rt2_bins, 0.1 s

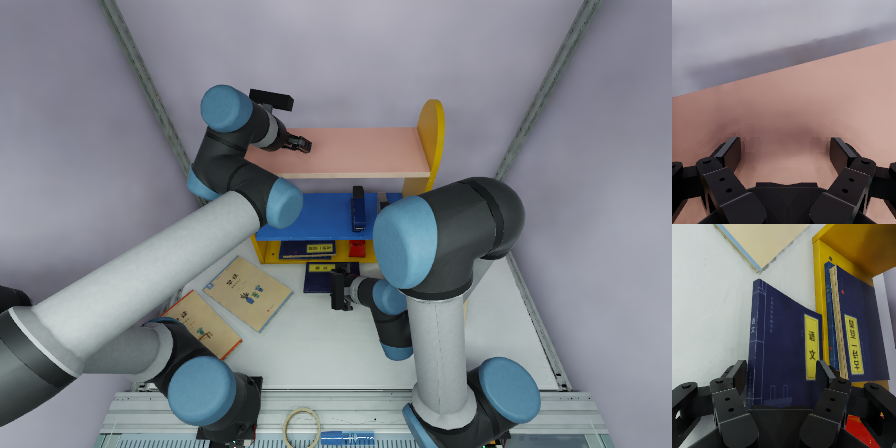R 327 44 56, 52 48 -71, 81 0 59, 62. L 519 153 432, 65 -23 -72, -33 -94 0, 78. Camera -133 32 898, 64 1 -77, 0 -100 -1

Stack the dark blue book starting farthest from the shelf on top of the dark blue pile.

0 127 128 130 128 116 127 68 128 128 128 128 128 128 20
